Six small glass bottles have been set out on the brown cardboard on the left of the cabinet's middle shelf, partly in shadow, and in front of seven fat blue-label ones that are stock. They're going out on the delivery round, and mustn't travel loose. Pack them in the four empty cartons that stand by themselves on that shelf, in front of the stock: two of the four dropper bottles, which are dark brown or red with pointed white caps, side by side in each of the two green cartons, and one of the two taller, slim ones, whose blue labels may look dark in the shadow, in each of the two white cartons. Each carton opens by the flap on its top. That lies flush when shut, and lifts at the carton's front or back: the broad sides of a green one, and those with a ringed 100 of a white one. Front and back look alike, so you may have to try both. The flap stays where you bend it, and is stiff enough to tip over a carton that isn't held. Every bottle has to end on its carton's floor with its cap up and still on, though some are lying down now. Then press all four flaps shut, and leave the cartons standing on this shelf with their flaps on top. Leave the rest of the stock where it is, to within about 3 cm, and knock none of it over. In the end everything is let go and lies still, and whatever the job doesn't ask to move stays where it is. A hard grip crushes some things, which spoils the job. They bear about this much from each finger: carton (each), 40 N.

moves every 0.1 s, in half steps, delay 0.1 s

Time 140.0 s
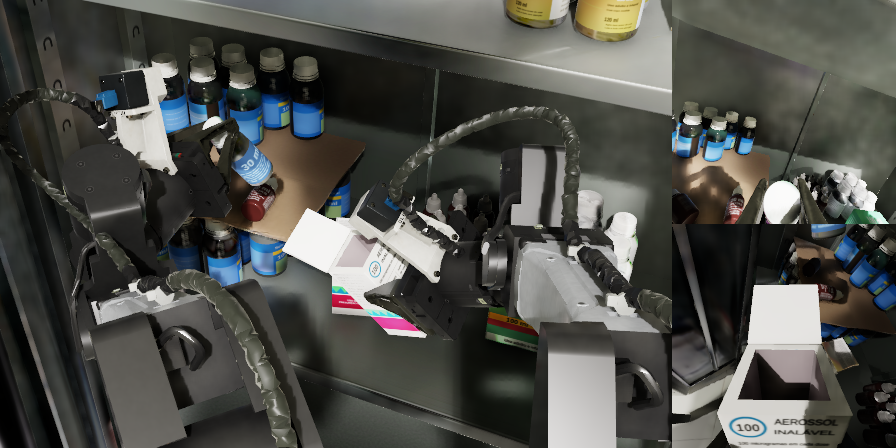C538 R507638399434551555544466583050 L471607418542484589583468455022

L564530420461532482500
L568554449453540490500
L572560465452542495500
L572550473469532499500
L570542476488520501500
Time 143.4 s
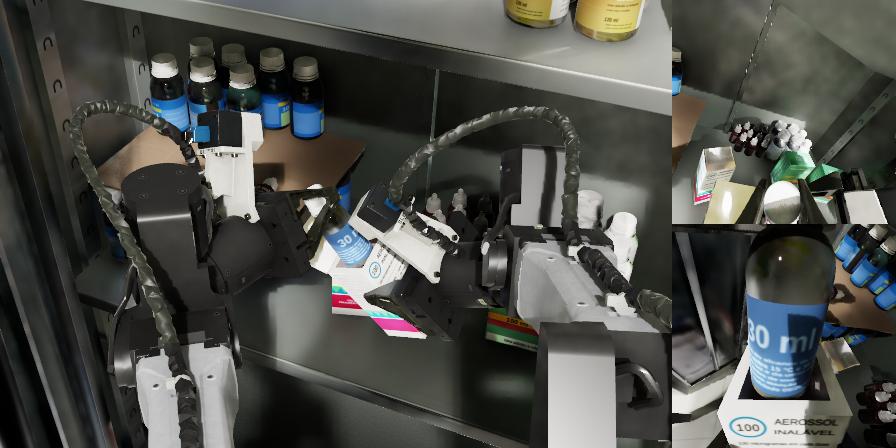C538 R507638399434551555544467583050 L495616402564504577570454445022

hold
hold
hold
hold
L503508503504498501500
L508518506508494500500
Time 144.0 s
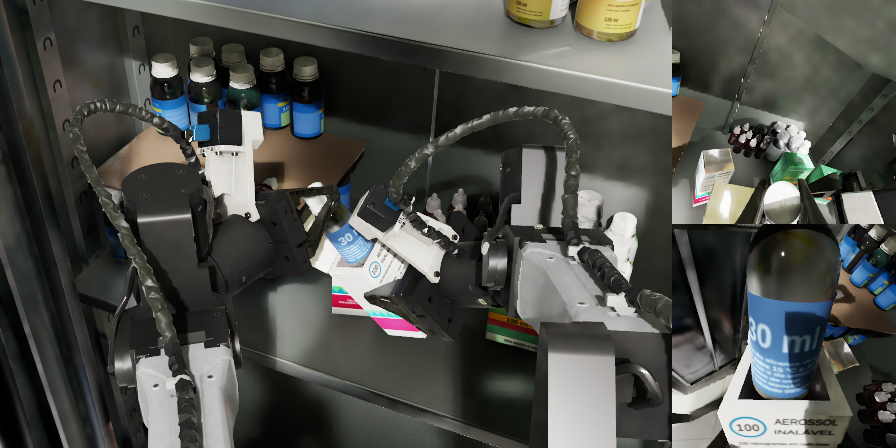C538 R507638399434551555544466583050 L495615402564503577569454444022

L514530507506494501500
L518534506504494501500
L516526507506494501500
L516526507506494501500
L517532504504496499500
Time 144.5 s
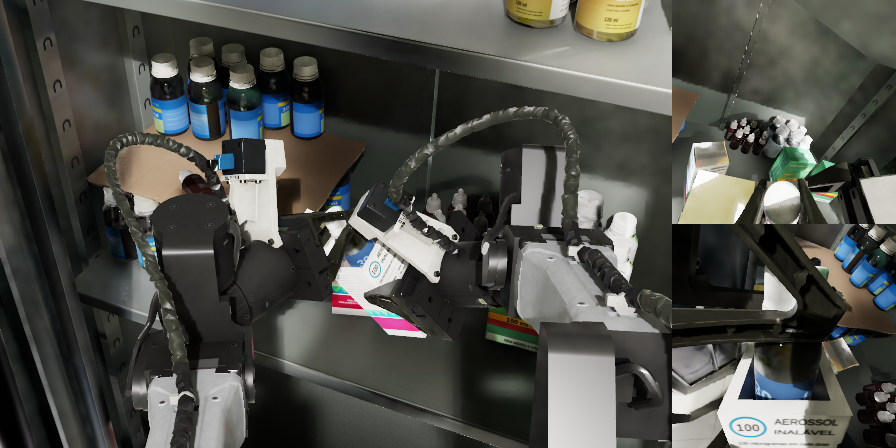C538 R507638399434551555544466583050 L500623402564503577569455443022

L521538503500498500500
L511526504
L501508506
L497502505
hold
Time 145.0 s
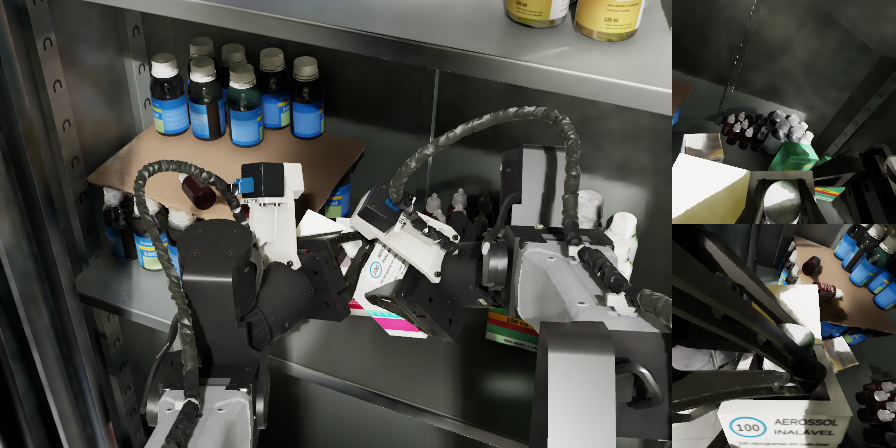C538 R508638400434551555544466583050 L503628402564502577569455444022

hold
hold
L498504500500500500514
L500502500500500500513
L500502500500500500509
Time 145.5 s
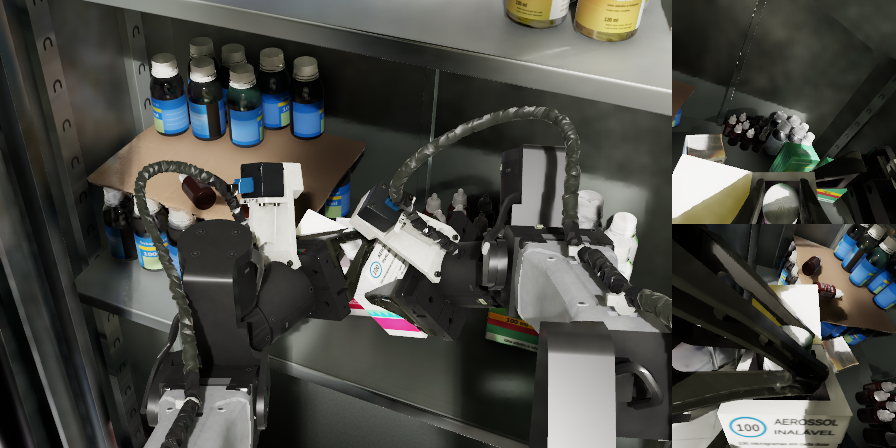C538 R508638400435551555544466583050 L503628403564502577569455444030

L500508500
L500508500
L500508500
L500504500
L500504500
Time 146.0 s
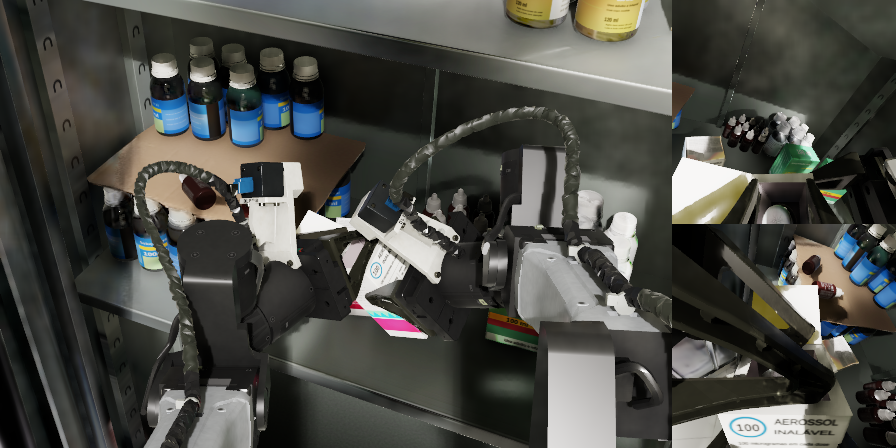C538 R508639400435552555544467583050 L503628402564501577569456443035

L491500490494506499500
L485496481488510501500
L465490473484514504500
L452482468483516506500
L445480466486518511500
L450490462487520513500
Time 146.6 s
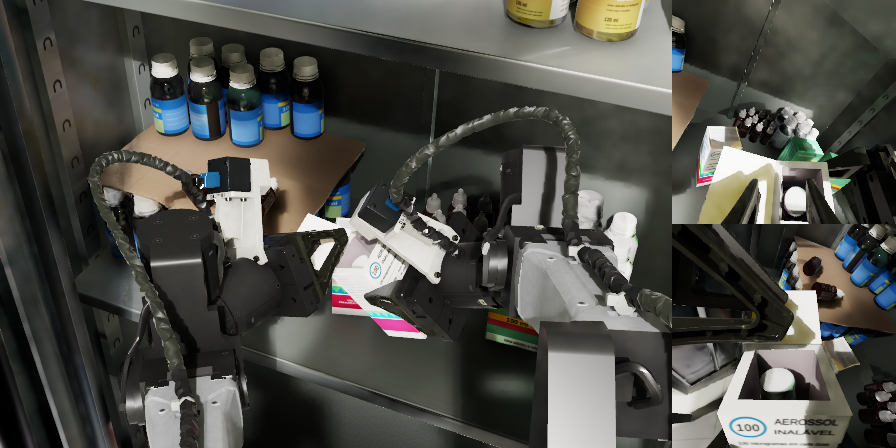C538 R508638399434551555544467584050 L494627401563508577571452447035

L461494472491516512500
L467492483492512510500
L487496489495510505500
L500492490499510504500
L509490488502510501500
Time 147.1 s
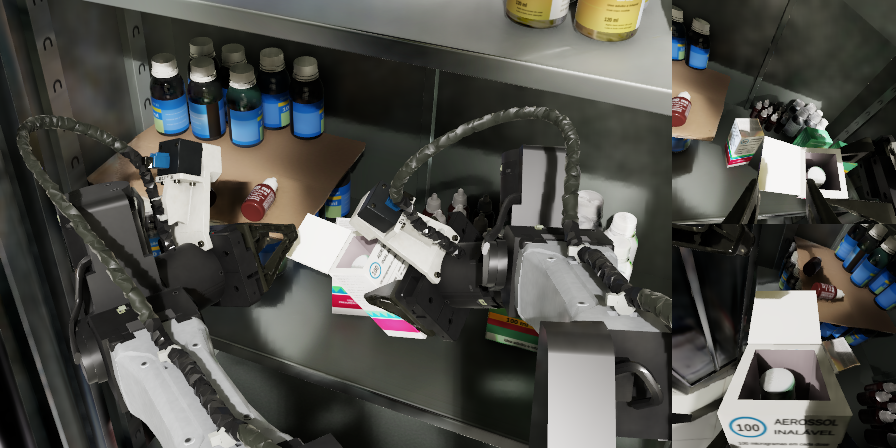C538 R507638399434551555544467584050 L484626400563517576573454449035

L508484490504508501500
L504480493506506501500
L504480493507506503500
L503482493505504503500
L501486496
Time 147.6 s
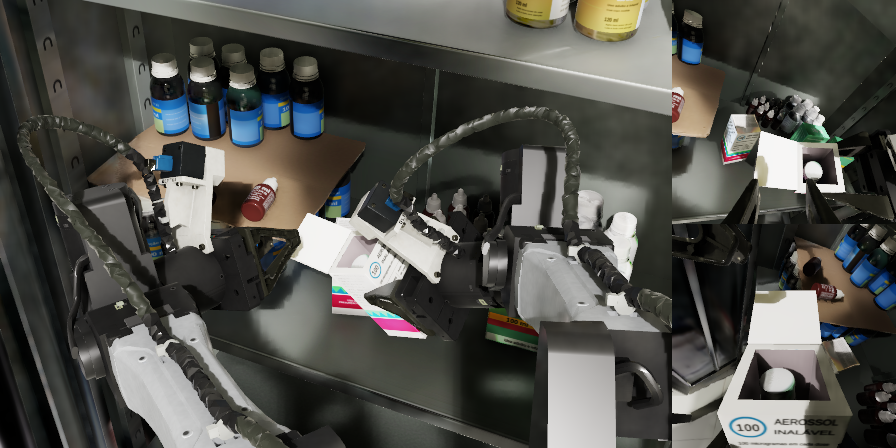C538 R507638399434551555544467583050 L485626399565517574571454447035

L501494498
hold
hold
hold
L493526512507500503500
L483550524512500506500
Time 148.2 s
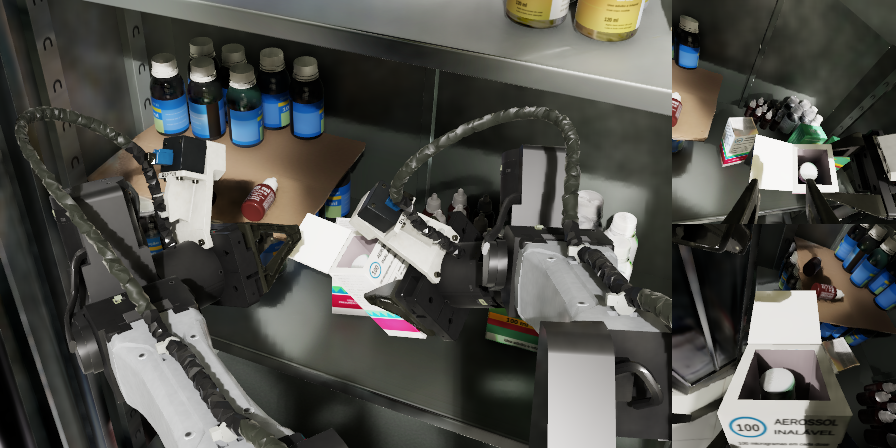C538 R507638399434551555544467583050 L485624399566516573571456446035

L477580532509498504500
L472594537507498503500
L488578538507496503500
L505556538509494502500
L522528540504494501500
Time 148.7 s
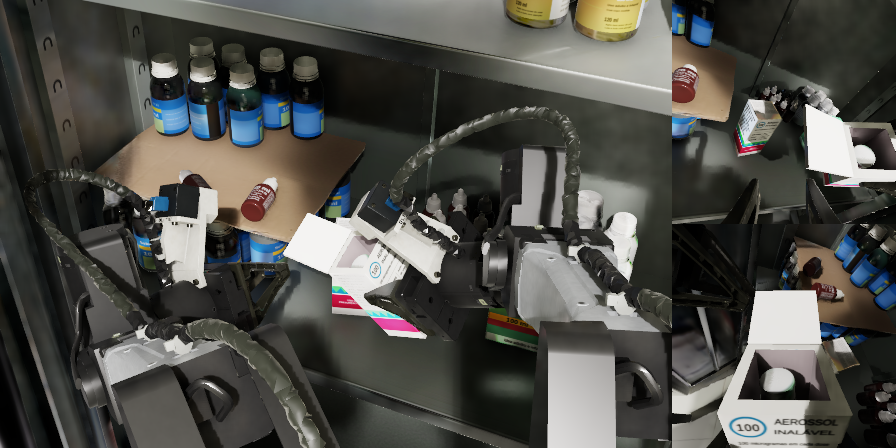C538 R507638399434551555544467583050 L482641404566517573571453447035

L529508547498496499500
L520474526491494496500
L511442504488494494500
L505424495496492499500
R499502496 L507428494500492500500
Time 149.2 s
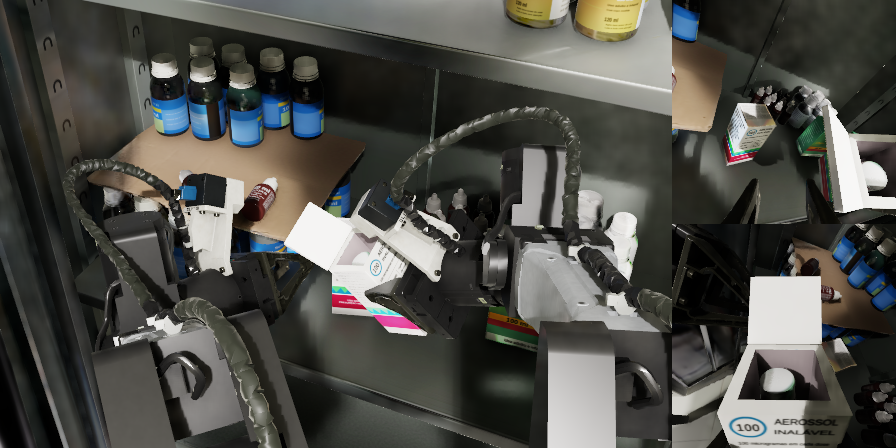C538 R508638400434551556544466583050 L487638407568517572569453446035

R499504496 L523460495495490497500
R499504496 L539482493491488496500
L547496491493490496500
L544508494495490497500
L531532499493490497500
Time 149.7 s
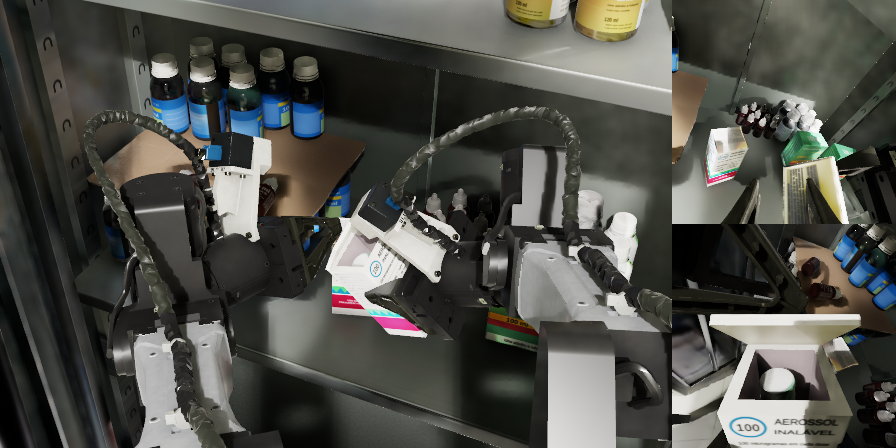C538 R508638400434551555544467583050 L495626404567514572570457443035

L523544503493492497500
L509536504493492497500
L503522505495494497500
R498496500 L476506487495494497500
R498494500 L454494470494496499500
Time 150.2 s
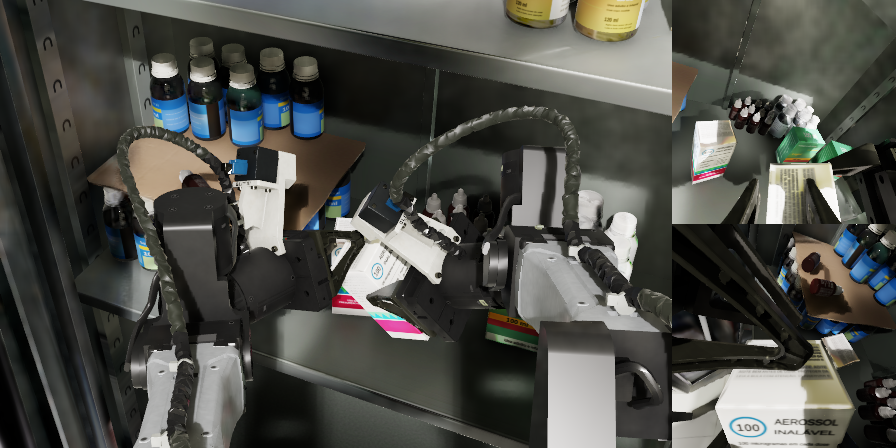C538 R508639399435552555545467583050 L499630403567516572570455444035

R498496500 L458494471496496499500
R496496501 L485496481
R496496501 L510506490496508499500
R498496500 L507506496496506499500
L504504499
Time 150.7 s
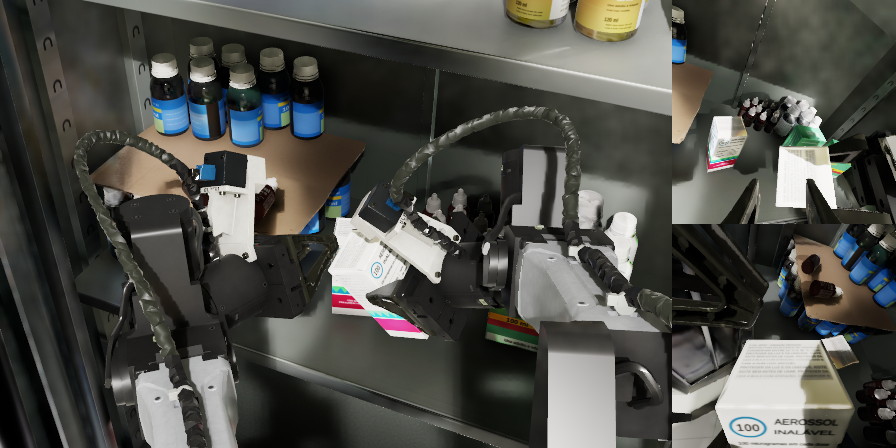C538 R508639400435552556545467583050 L493628399565515574572455447035

L502502501
hold
hold
L500496502
hold
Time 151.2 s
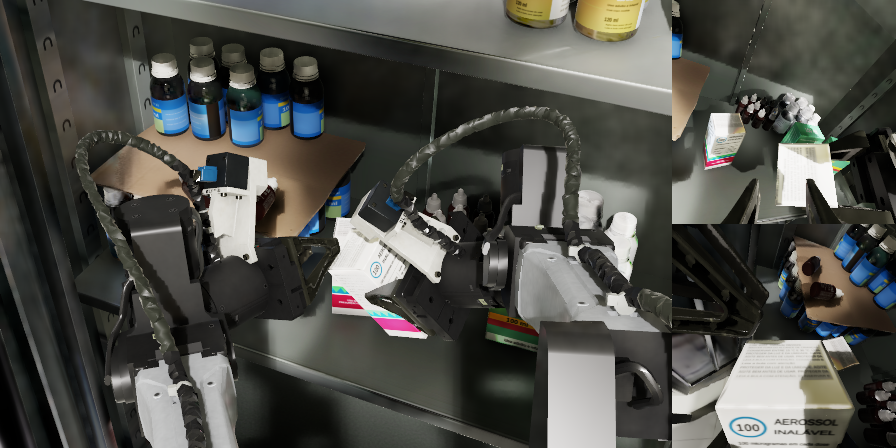C538 R508638399434551555544467583050 L494629399566516573571454447035

hold
hold
hold
R517500527502522501500 L478506511497486513500
R533502552505544505500 L456510523494472526500
R552512572507568511500 L428502535496458546500
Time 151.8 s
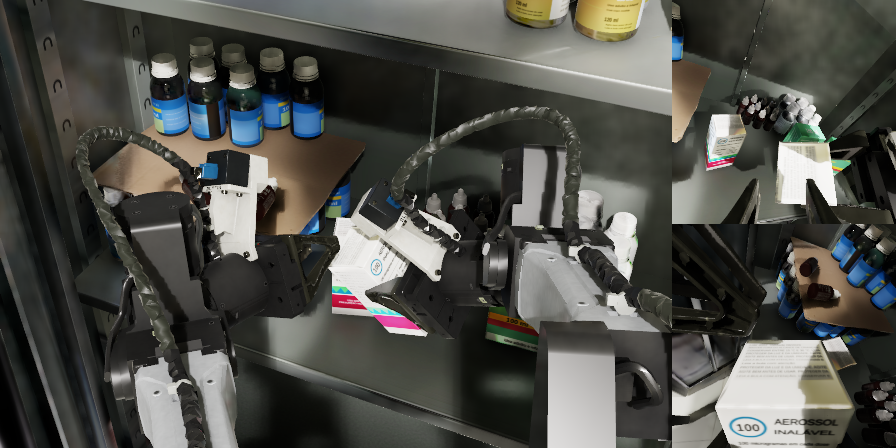C538 R508638401436550558547466582050 L493628400564517575573456447035

R562518582506586517500 L408502544497450558500
R564516582509594522500 L396498549498448564500
R566508581517598527500 L390498550499448568500
R567508577521598530500 L399498544497456558500
R570512570524600531500 L412496537497462548500
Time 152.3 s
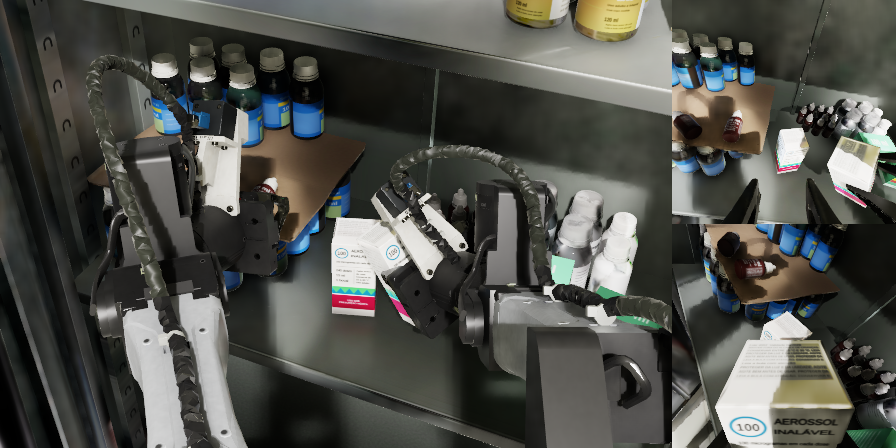C538 R515644411462544581580471553050 L479623409535531588594486468035

R568508564530598532500 L445500521497476530500
R567498558538598532500 L469504507497486513500
R565494551548596530500 L485506499497492505500
R565492542554596531500 L489502498499494502500
R559494534558592530500 L489500498500494502500
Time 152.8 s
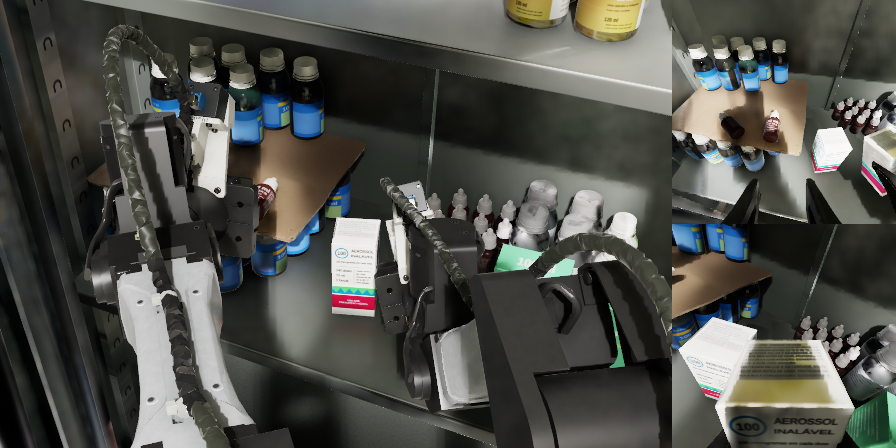C538 R519652422500531595598480506050 L472623413521537590597499478035

R557496526560588527500 L489500498
R549502526554574522500 L491500498
R541504527550562519500 L491500498
R533508519536544514500 L493500497
R527518510521528510500 L495500497
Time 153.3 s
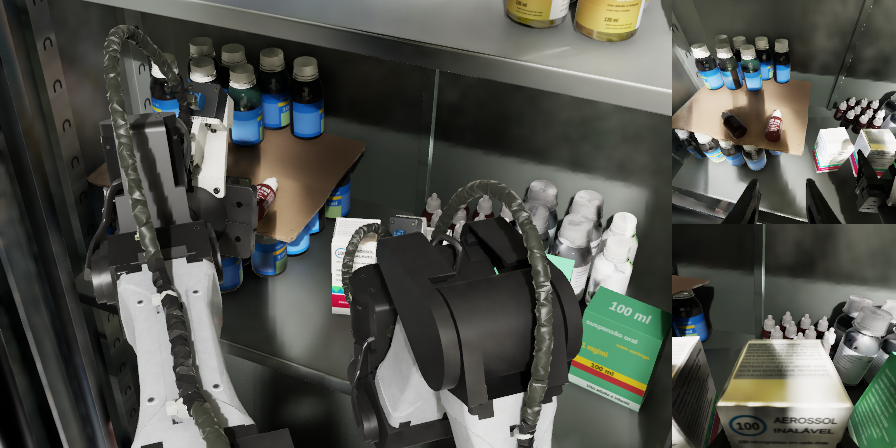C538 R522662429533513594594491468050 L471623413520537591598500479035

R522510499513518505500 L496500499
R519506495507514504500 L498504499
R519506494505514503500 L498504500
R517506494505514503500 L498504500
R517506494505514503500 L498504500
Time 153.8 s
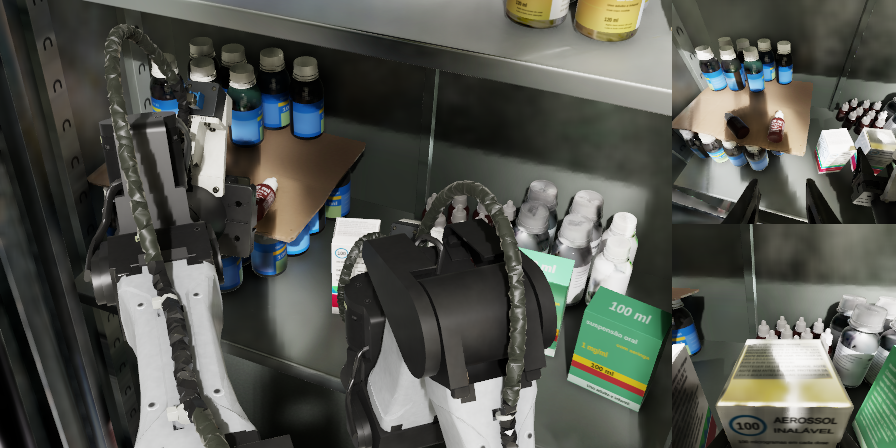C538 R523663430536508593593495464050 L471622413519537591598501480035

R519506494505514503500 L500504500
R515506494503512503500 L500504500
R511504495500508502500 L500504500
R507504496 L500504500
R504504499 L500504500
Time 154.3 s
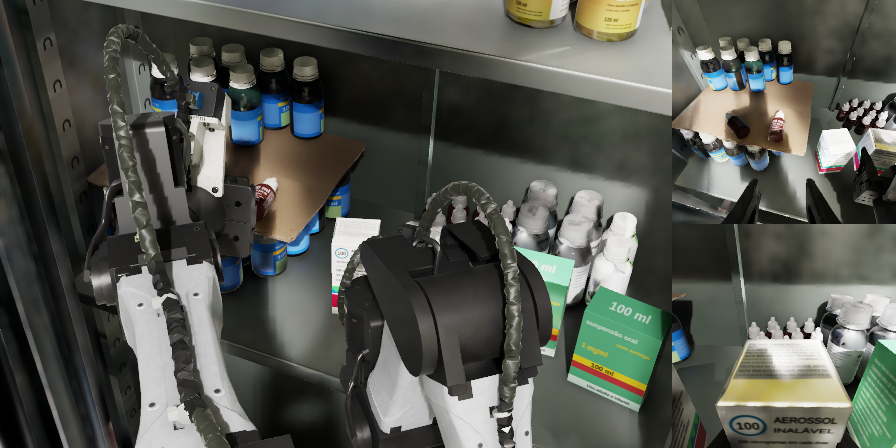C538 R525663430541507591591497459050 L470622413518537591598501480035

L500504500
L500504500
L502504500
hold
hold
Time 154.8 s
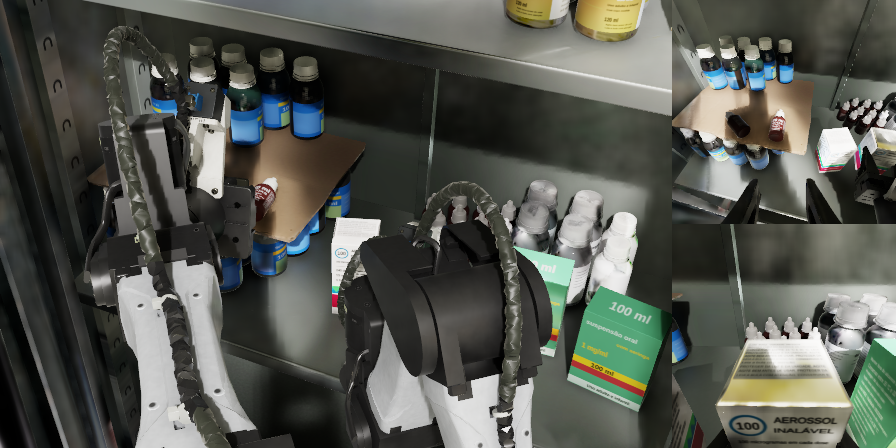C538 R526663430542507590591497458050 L470623413518537591598500480035

R498504500
R498504500
R498504500
R498504500
R498504500498500499540
R498502500500500498540
R498504500498500499528
R500504498498500499505
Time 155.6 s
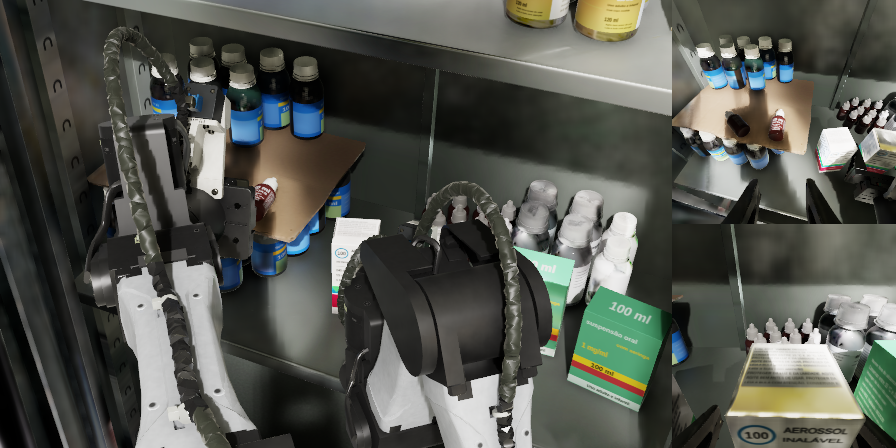C538 R525663430542506590591497458090 L470623413518537591598500480035

R500504498
R500504498
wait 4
R492496475500502500500
R484488450
R478482433502500501500
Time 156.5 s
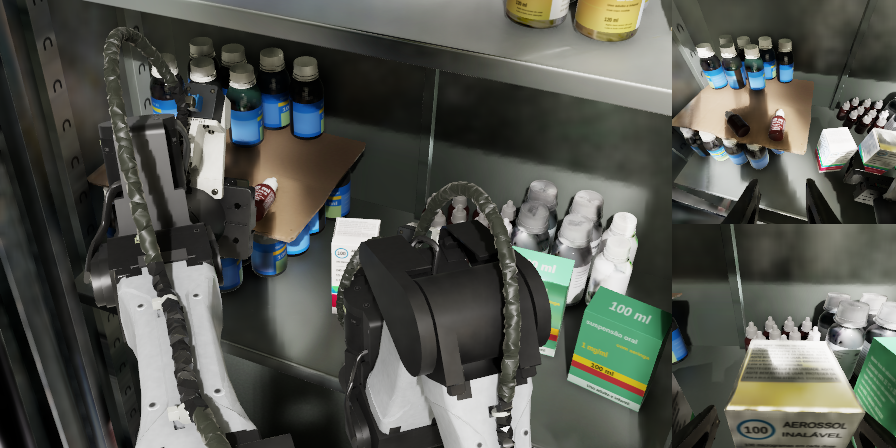C538 R525664428542508590591496458093 L470623413518537591598500480035

R478460433509498504500
R517450441514494509500
R551456445515490511500
R586466453511488512500
R603470466509488512500
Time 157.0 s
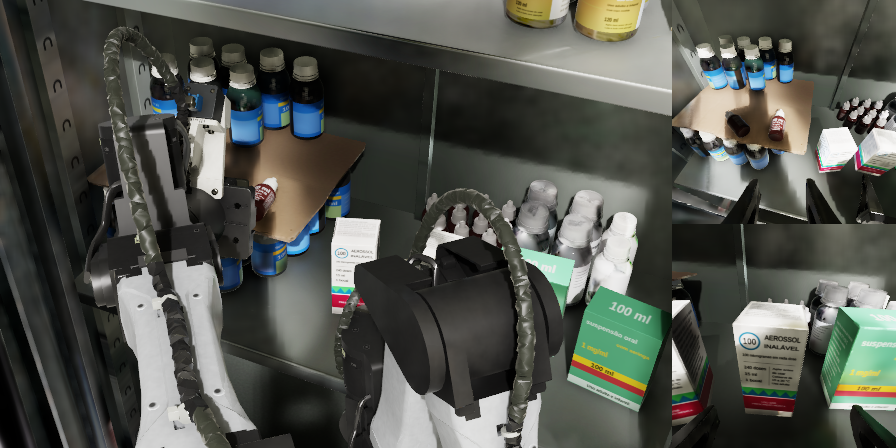C538 R526665415538511592592493462093 L470623413518537591598500480035

R602464487513490511500
R591460502516492509500
R549462509515490505500
R512466507513488503500
R489470507511488502500
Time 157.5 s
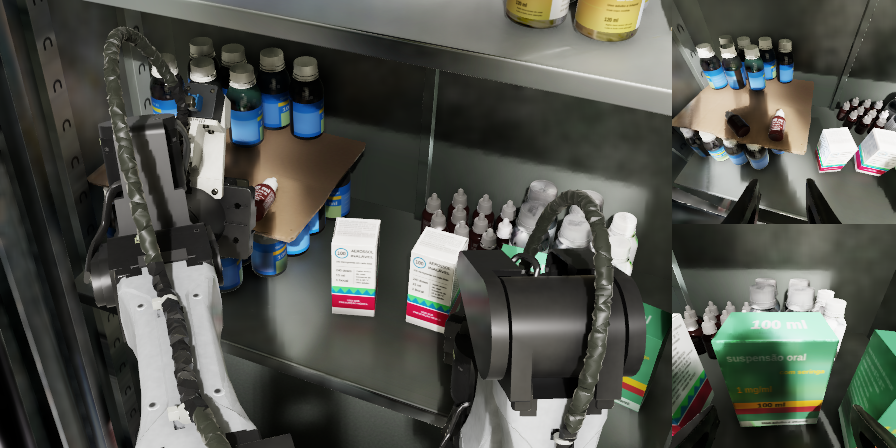C538 R549664411540512591591497460093 L470623413518537591598500480035

R487472505511492502500
R490472502511494502500
R494470501511496502500
R494474501509496502500
R498480499506498501500
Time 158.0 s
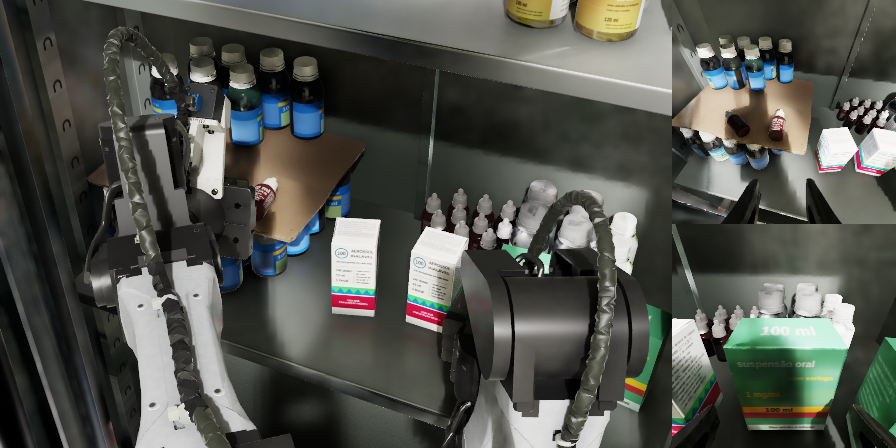C538 R547662412537510592593499463093 L470623413518537591598500480035

R500492498
hold
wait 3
R507508511
R513514522
R516518535
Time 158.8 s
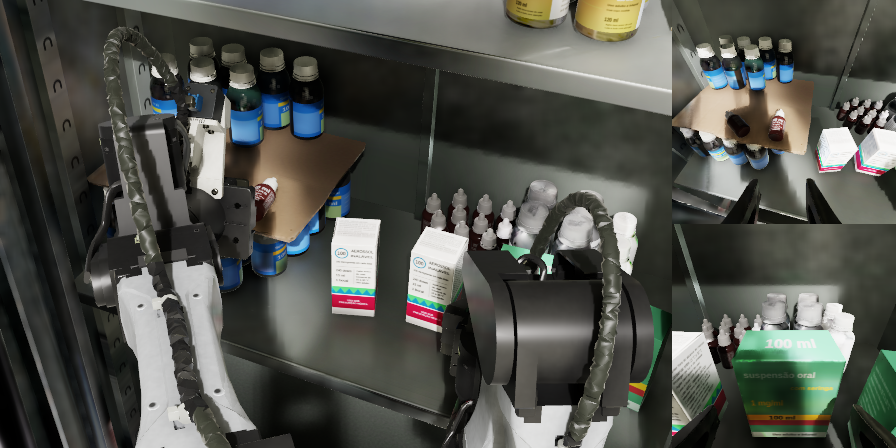C538 R547660412535508593593500464093 L470623413518537591598500480035

R521524545
R523522546
R523520546
R516520533
R510524518494500499500
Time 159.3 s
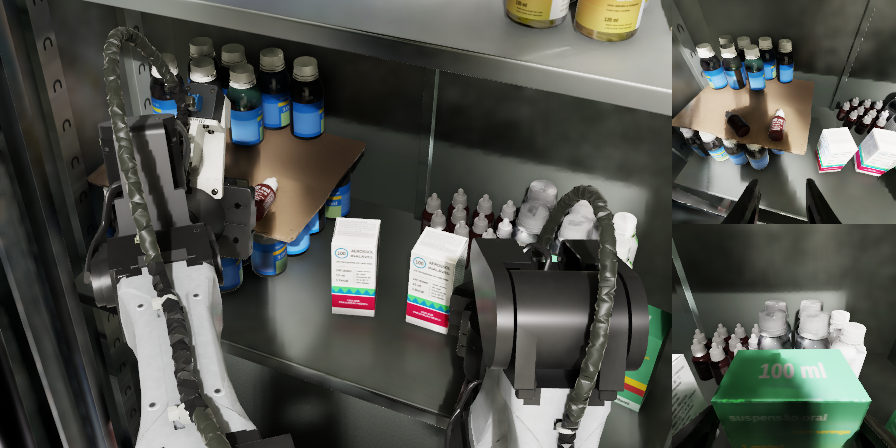C538 R550660420535505593593501464093 L470623413518537591598500480035

R506528507492500500500
R505528505492500500500
R505526505492502500500
R507526504492502500500
R507522504494502499500
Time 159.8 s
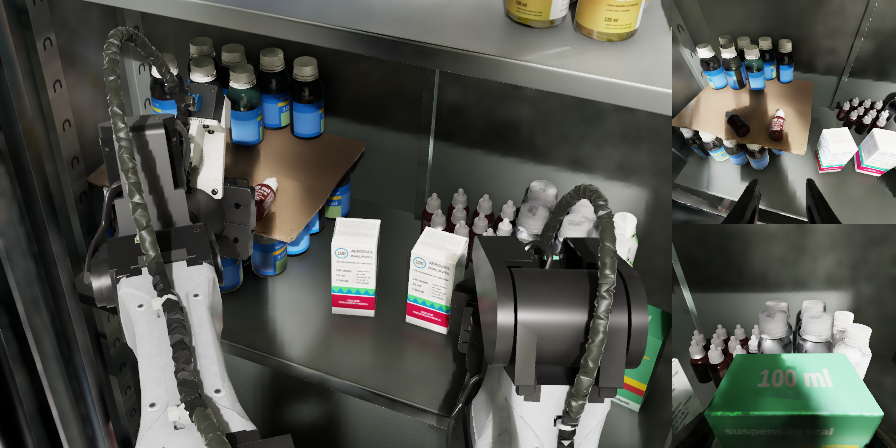C538 R550661421535506594594501465093 L470623413518537591598500480035

R505512503
R502504501
hold
hold
hold
R502498500500500500494 L498500500500500500531
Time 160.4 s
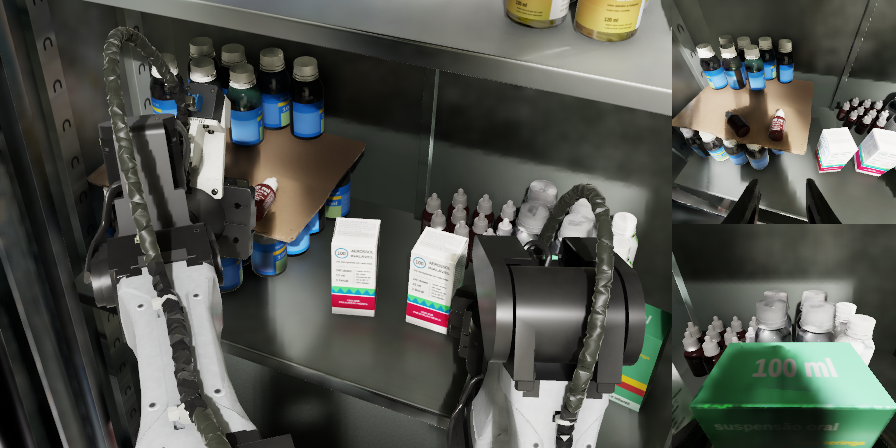C538 R550663422535508593594500465093 L470623413518537591598500480035

R502498500500500500494 L500500500500500500531
R500500500500500500488 L500500500500500500516
R498498500500500500488
R498498500500500500488
R496498501500498500488
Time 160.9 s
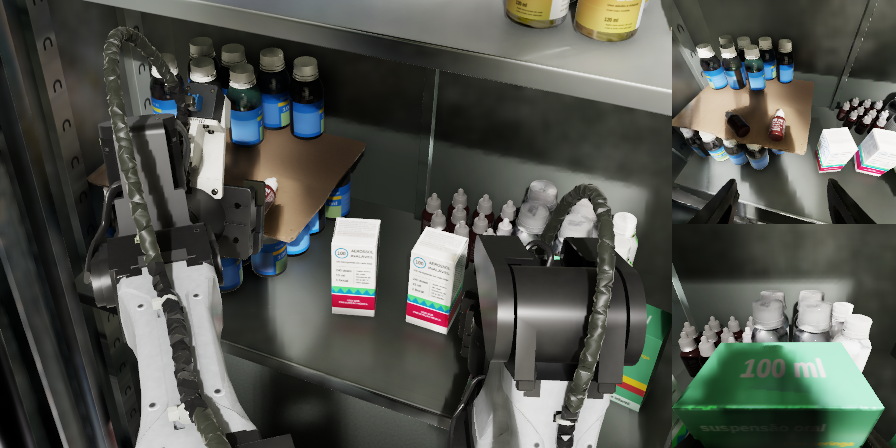C538 R551664422536508593593500464078 L470623413518537591598500480065

R496498501500498500488
R496498501500498500489
R498498500500500500490
R498498500500500500494
R500498500500500500494
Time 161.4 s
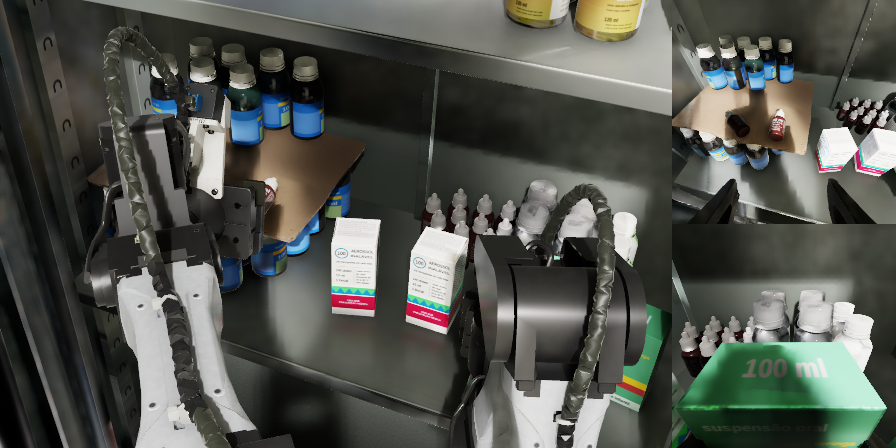C538 R551664422536508593593500464076 L470623413518537591598500480065

R500498500500500500494
R500498500500500500504
R496488493496498499500
R492478485489498498500
R466470459483484496500
R440462434480472492500
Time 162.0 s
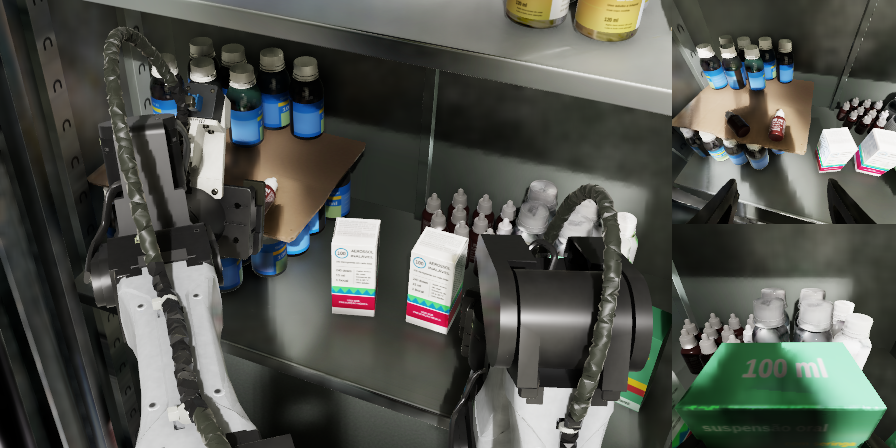C538 R551663420535513593594499465076 L470623413518537591598500480065

R413460424474450485500
R397462429470432478500
R403468446471424474500
R410480457469420472500
R418494466469420470500
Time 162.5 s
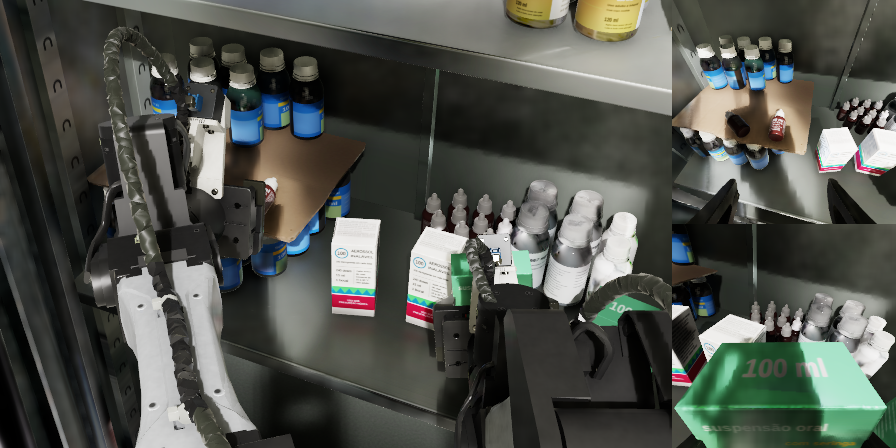C538 R536653407507525597599485497076 L470623413518537591598500480065

R425492470470422470500
R422472475479420472500
R418462474484418475500
R418456472489416478500 L526502488500510482500
R416456466491416479500 L551504474502520463500
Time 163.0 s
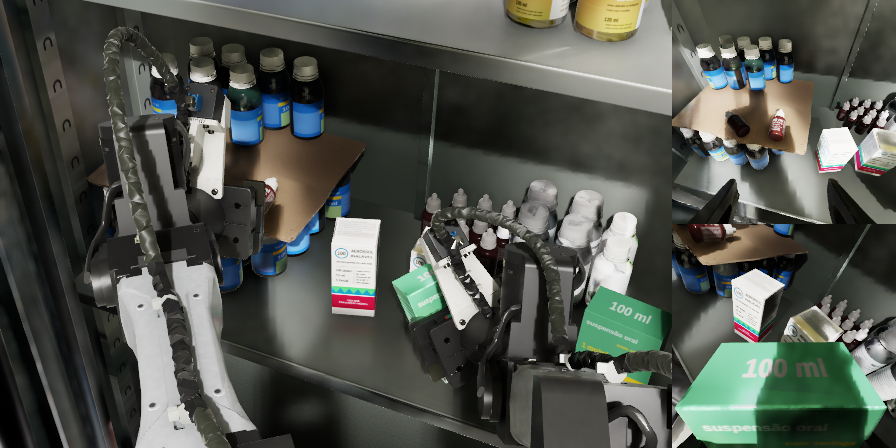C538 R524650403471545584586474544076 L471623413519537591598500480065

R416454464494416481500 L576506458501530442500
R415454462494416483500 L589502451502538430500
R426460472497426486500 L585496452503542423500
R435468478498438490500 L576492454505544423500
R453478484500460498500 L573494452502546428500
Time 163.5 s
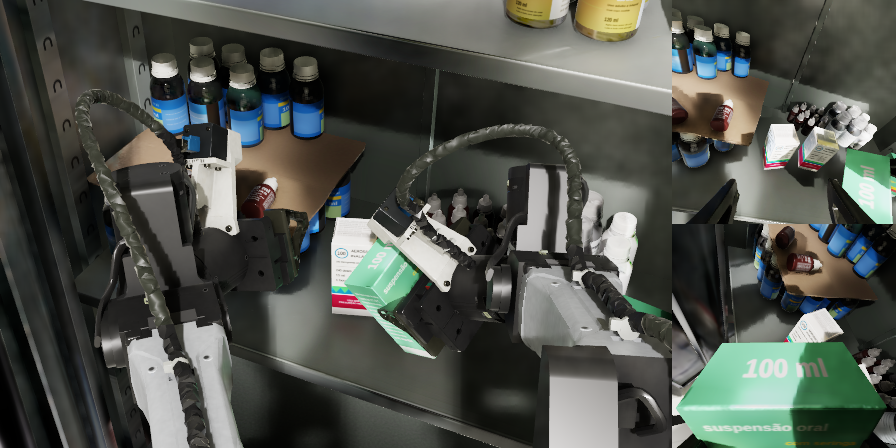C538 R513641400445555563555467577076 L483627405544525586588467465065

R470482493502478501500 L576494447501548432500
R481484496505488505500 L573500450497546451500
R484482502507490504500 L567510454495542468500
R484480504508490506500 L548500468498530484500
R484480504508492506500 L530496479500520492500
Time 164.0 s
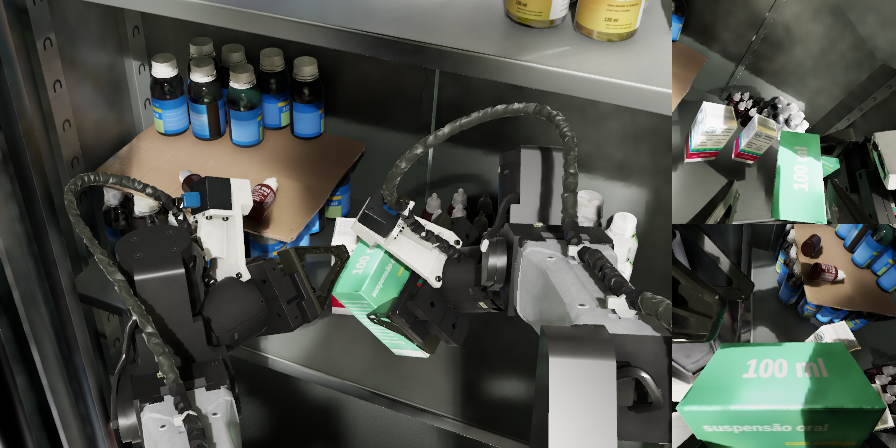C538 R510641399440557556546467583076 L495631397568508573561439450065

R484480504506492507500 L512492489501510496500
R486480503506492507500 L507494494501506498500
R487482505507492504500 L505498495
R491484504505494503500 L505500495
R495490503 L503502497
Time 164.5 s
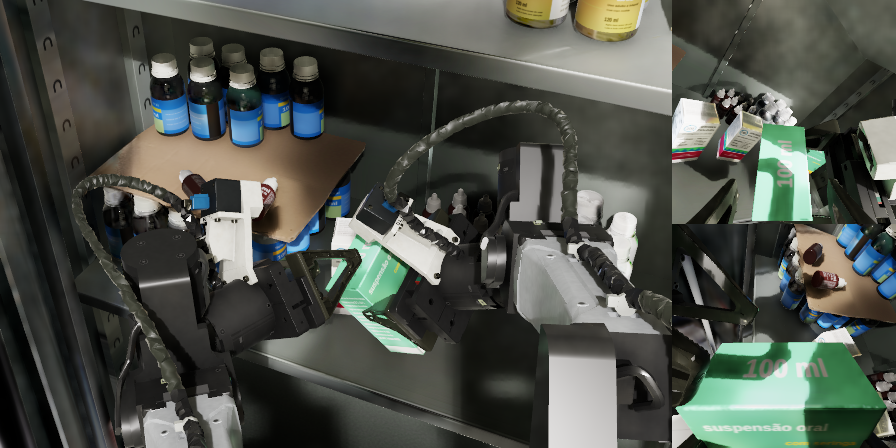C538 R508639399438555555545467583076 L497630395572506569557438446065

R499494504
hold
hold
hold
hold
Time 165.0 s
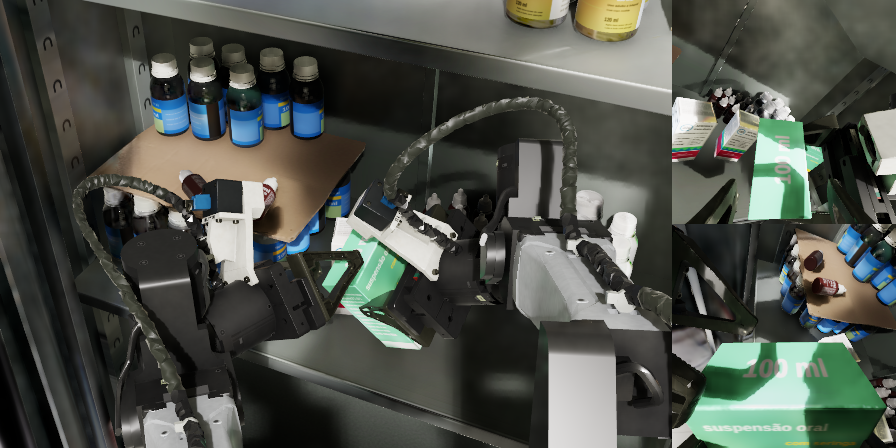C538 R508638399436554555543467584076 L497630395573505568556438445065

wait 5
L511506514501492504500
L521514530501486506500
L528516534503488505500
L523510536505490503500
L498508535506492501500
L481506533506496501500
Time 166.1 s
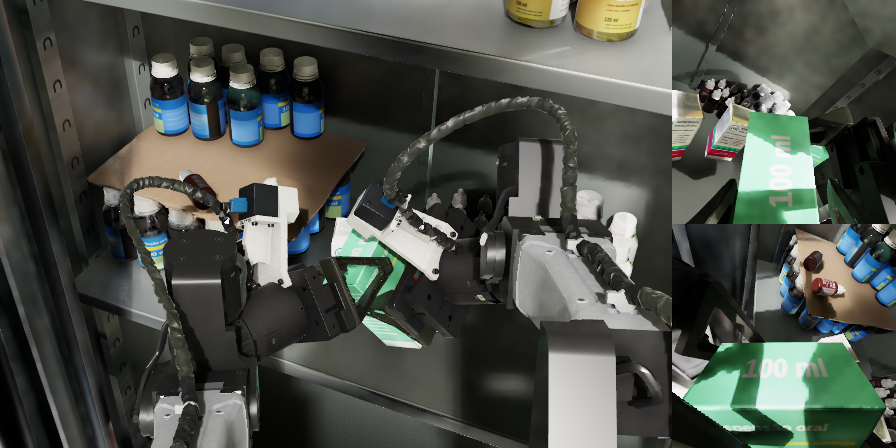C538 R508638399436554555543466584076 L504634398574508567556438445065

L476504522502496501500
L478494509500498500500
R500496498 L471486509
R500494498 L465476508
R502494500 L458468514501496504500
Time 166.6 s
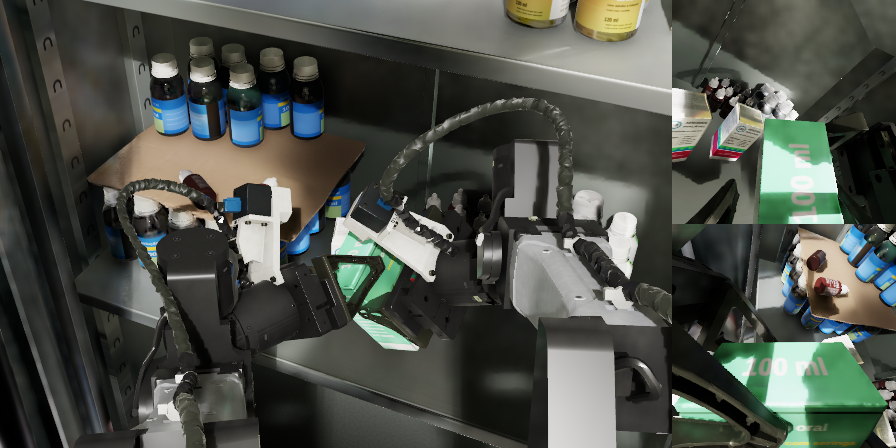C538 R507639399436555554543467584077 L502636400575508565554436445065

R502494500 L454466515503496503500
R502494500 L446474523505496505500
R501494498 L443482530507496504500
R501496498 L445508537501496504500
R500494498 L448528541499494502500
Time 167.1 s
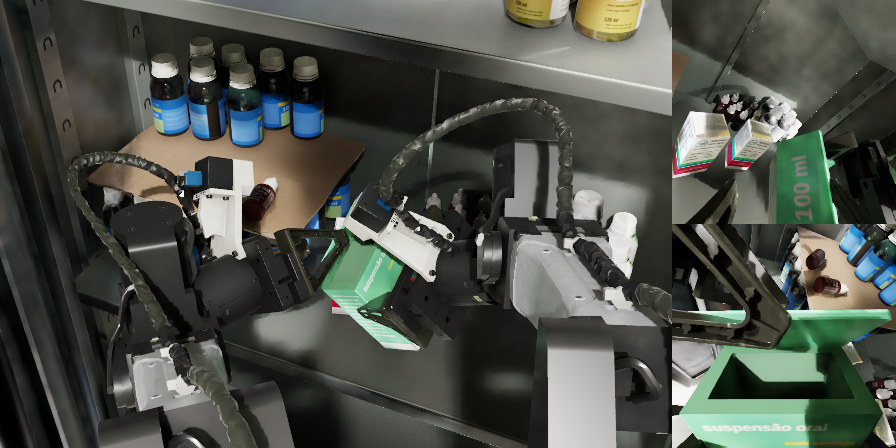C538 R507639400437555554543467584077 L493631403574507567556438445065

R500494498 L467518526
L481496515507498504500
L491476506514500507500
L491478504512498507500
L491480504510498506500
